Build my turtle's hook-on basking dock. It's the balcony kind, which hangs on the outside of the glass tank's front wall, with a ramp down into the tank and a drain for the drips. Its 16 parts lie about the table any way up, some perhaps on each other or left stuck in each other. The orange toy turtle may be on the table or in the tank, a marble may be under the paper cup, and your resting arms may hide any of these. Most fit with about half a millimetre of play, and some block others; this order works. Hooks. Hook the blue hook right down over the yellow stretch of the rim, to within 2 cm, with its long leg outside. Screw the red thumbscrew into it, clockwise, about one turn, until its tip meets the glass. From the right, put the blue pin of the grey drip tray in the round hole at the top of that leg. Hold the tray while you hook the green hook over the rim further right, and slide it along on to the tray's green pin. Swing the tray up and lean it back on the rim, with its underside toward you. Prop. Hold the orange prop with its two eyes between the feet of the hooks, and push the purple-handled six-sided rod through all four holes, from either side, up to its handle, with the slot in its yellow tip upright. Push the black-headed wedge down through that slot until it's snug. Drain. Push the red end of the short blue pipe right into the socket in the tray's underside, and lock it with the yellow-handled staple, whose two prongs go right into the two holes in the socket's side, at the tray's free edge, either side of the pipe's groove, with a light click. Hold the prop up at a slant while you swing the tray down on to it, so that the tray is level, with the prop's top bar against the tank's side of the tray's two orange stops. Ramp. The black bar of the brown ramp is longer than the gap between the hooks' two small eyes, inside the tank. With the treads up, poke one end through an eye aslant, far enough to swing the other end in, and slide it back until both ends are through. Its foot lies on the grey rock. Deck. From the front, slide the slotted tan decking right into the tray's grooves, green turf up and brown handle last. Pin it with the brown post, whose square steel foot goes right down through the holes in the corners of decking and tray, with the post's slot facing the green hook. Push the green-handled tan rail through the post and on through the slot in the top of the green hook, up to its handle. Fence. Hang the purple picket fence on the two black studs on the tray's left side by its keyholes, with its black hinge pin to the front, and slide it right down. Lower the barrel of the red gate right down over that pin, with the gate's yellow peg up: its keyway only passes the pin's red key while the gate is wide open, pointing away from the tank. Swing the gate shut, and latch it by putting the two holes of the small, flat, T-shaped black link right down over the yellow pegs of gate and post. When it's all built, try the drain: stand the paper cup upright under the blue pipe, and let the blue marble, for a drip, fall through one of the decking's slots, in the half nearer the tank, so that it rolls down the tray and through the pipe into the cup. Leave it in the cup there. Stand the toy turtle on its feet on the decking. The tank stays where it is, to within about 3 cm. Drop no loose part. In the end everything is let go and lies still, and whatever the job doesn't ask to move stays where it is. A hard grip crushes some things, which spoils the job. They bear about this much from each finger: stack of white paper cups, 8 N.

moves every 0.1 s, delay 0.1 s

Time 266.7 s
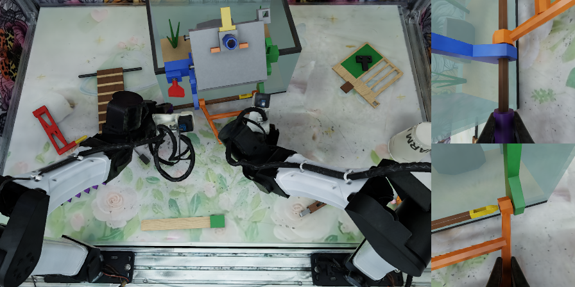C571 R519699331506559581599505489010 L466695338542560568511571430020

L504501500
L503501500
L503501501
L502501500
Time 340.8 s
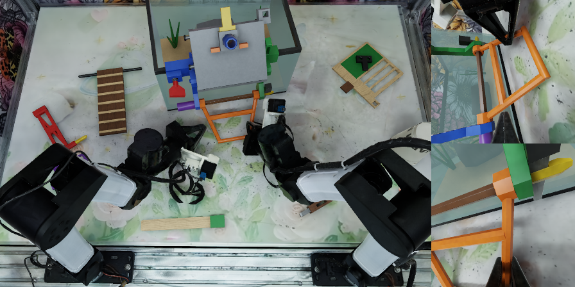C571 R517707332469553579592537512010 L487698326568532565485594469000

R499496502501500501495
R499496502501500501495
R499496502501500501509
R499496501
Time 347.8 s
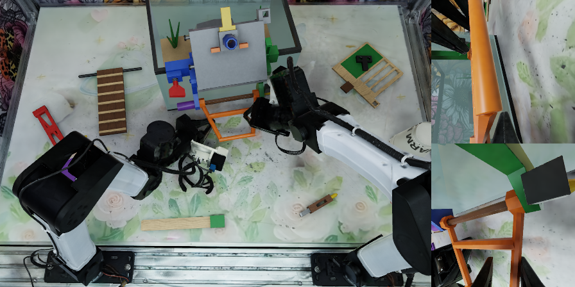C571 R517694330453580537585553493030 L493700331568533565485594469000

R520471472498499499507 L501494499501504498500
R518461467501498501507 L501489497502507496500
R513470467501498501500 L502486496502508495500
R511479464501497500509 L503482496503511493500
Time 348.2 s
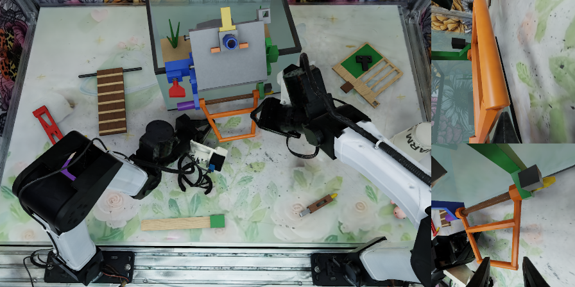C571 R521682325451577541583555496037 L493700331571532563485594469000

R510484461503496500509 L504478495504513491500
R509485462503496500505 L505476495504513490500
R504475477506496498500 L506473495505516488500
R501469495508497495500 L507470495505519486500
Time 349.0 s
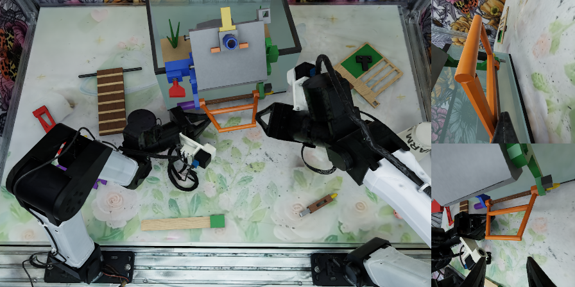C571 R521665320449571549584553510045 L493693331587519546495596471000

R500475529506501487500 L504475500504514491500
R502476528506501486500 L503477501504511493500
R503477528505501485500 L502480501503508495500
R504486518503501488500 L501484500502506496500
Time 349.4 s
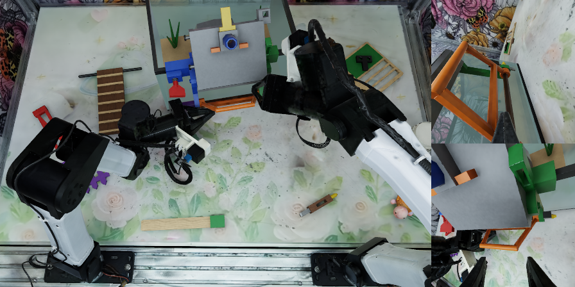C571 R520655332456571555589544514045 L494688332592512537499596473000

R505487519503501487500 L501489500501504497500
R505487521503502485500 L500492499501503498500
R503481529504502484500 L499494499
R504486521503502487500 L499495499
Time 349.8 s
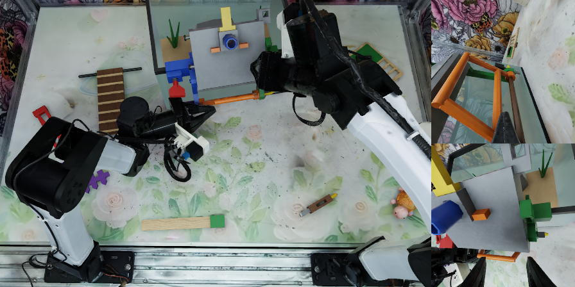C571 R519648341463571560593534516045 L494686332593510535500596473000

R507489519503502485500 L499495499
R508490520502502484500 L499496500
R506487525503502483500 L499496500
R506491520503501485500 L500497500
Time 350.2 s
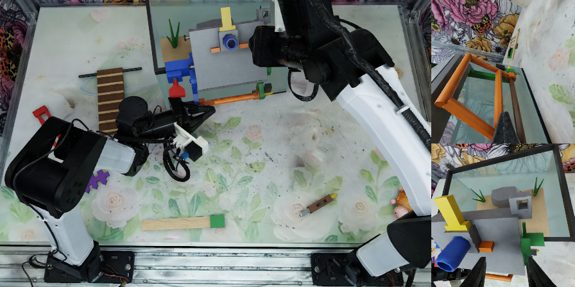C571 R518641351471571565596523518045 L494686332594509534500596474000

R509496513501502485500 L500497500
R510499510500502486500 L500497500
R509499510501502487500 L500498500
R508501507500502489500 L500497500
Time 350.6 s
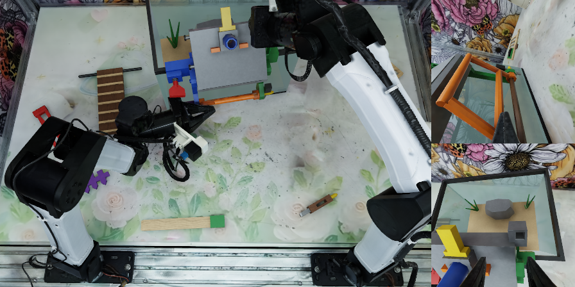C571 R519637357478570568597513518045 L494686332594509534500596474000

R508502505499502490500 L500497500
R506501505499502491500 L500498500
R506501504500502492500
R506502503499502492500
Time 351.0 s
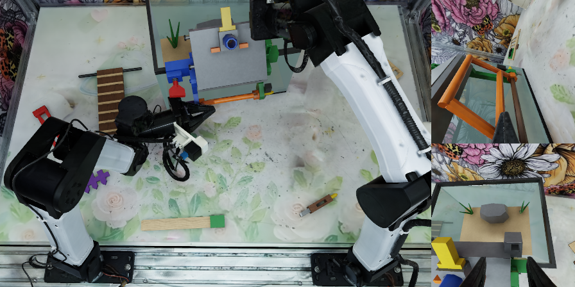C571 R520636360482570569598507518045 L494685332594509534500597474000

R506503503499502492500
R505503502499502493500
R505505499498502494500
R505506497498502495500
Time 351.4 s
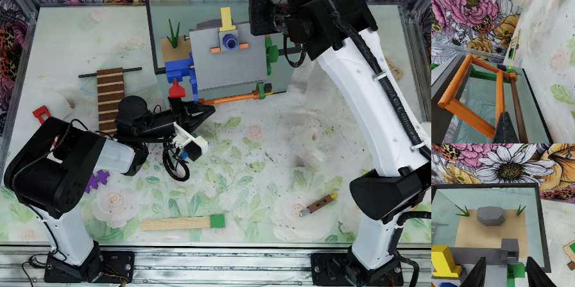C571 R520635362485570570598503518045 L494685332594509534500597474000

R504505497498501496500
R503505497498501497500
R503505497498501497500
R503504497498502498500
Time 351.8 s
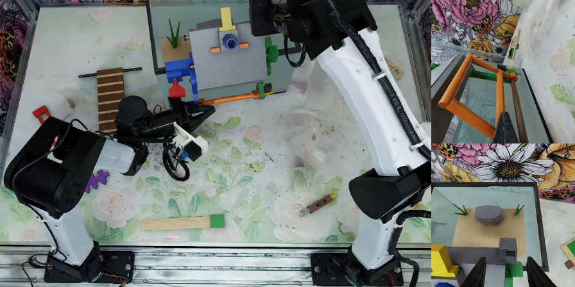C571 R521636361487571569598501518045 L494685332594509534500597474000

R501503498
hold
hold
hold
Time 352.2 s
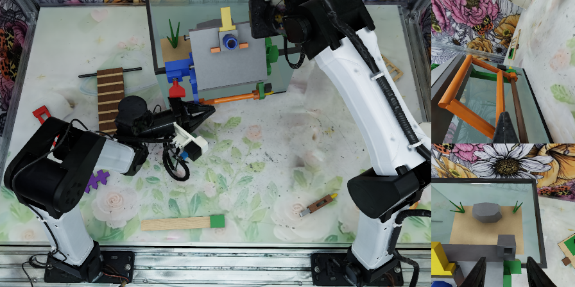C571 R521637361489572568598499517045 L494685332594509534500597474000

hold
hold
R499504505500500501495
R498507508501500500495
R498510511
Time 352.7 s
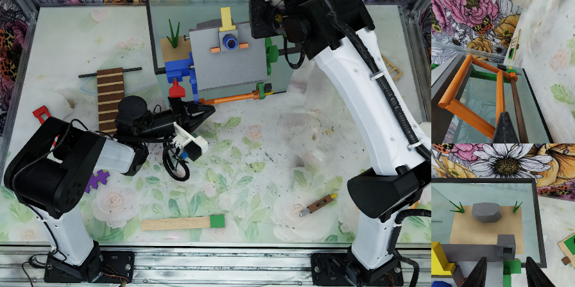C571 R521637361489572568599499517041 L494685332594509534500597474000

R498510512
R499511511
R499511510
R499511510
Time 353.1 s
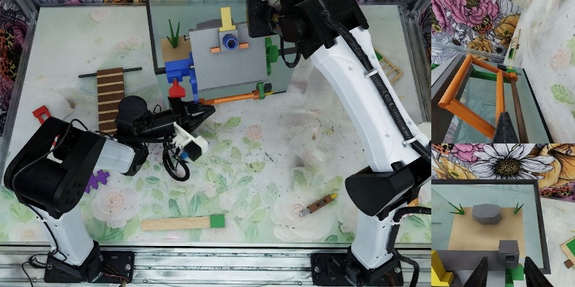C571 R520639363488572569599499517041 L494685332594509534500597474000

R499511511
R499510510
R500509508
R501507506
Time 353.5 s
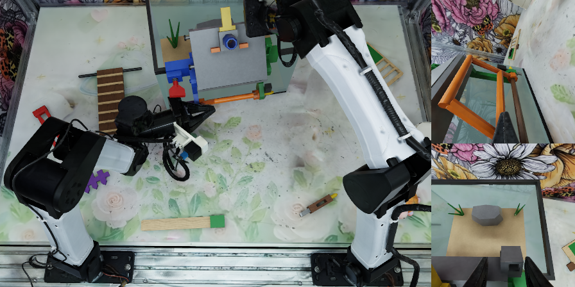C571 R519641365488572569599499517041 L494685332594509534500597474000

R502505505
R502505504
R502505504
R503505504
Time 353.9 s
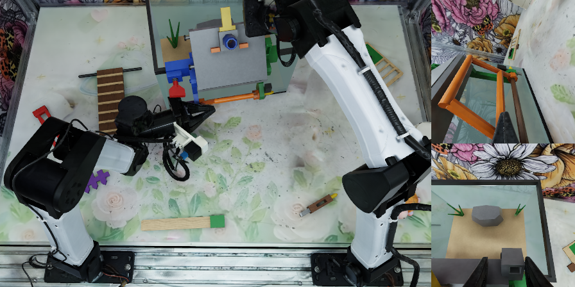C571 R519641365488571569599500517041 L494685332594509534500597474000

R502503503
R501500502
hold
hold
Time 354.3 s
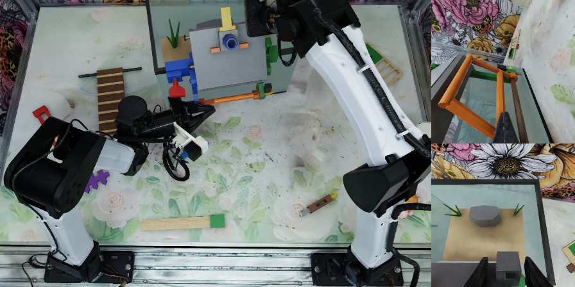C571 R520642366489571569599499517041 L494685332594509534500597474000

hold
hold
R499500499499499500495
R500500499500500500495
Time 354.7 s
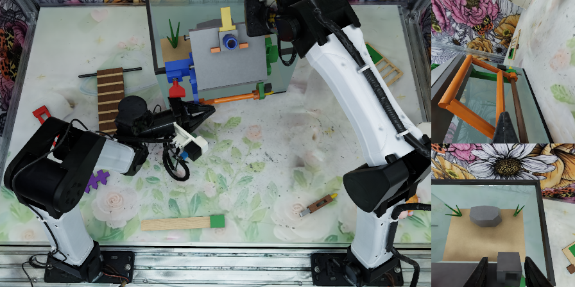C571 R520642366488571569598499517039 L494685332594509534500597474000

R500500499500500500495
R500500499500500500495
R500499500500500500495
R500499500500500500495
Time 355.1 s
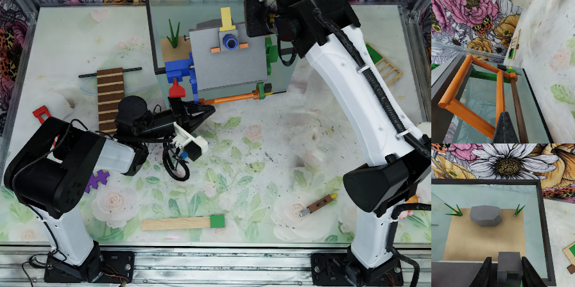C571 R520642366488572569598499518031 L494685332594509534500597474000

R500499499500500500495
R500499499500500500495
R499499499500500500495
R500499500500500500495
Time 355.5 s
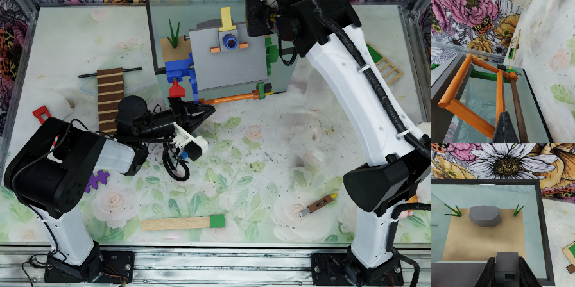C571 R520642366489572569599499517024 L494685332594509534500597474000

R500499500500500500495
R500499500500500500495
R500499500500500500495
R500499500500500500509
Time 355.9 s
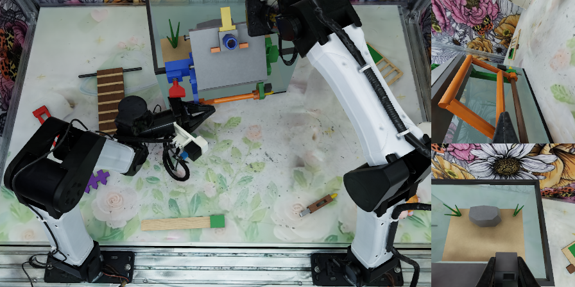C571 R520642366489572569599499517024 L494685332594509534500597474000

hold
hold
hold
R501496494
